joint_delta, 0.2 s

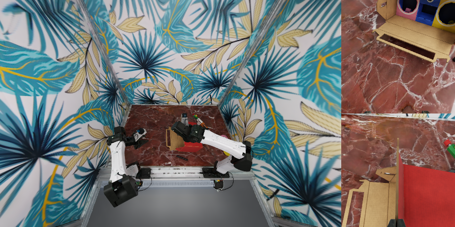R joints 64 88 88 -60 45 48, 266 -40 279, 77 1 -63, 4 -100 3, 2. L joints 24 56 50 -74 56 79, 197 235 214, 41 -72 -56, -87 -50 0, 44. Camera -105 62 890, 63 -2 -78, -1 -100 2

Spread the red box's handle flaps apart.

R492480545459500493498 L500500500500500500499
